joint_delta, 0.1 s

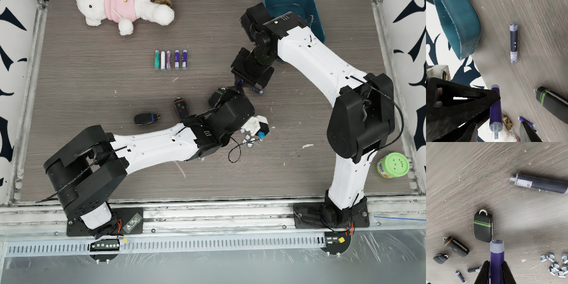R joints 27 116 98 -63 -16 58, 359 -69 97, 0 32 -95, -49 -82 -28, 12. L joints -60 103 60 4 -33 84, 315 -52 113, 80 -29 -53, -38 45 -81, 42. Camera -44 26 861, 29 -2 -96, -3 -100 1

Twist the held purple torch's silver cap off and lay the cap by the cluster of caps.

R500500500500500500488 L499501504502500501501
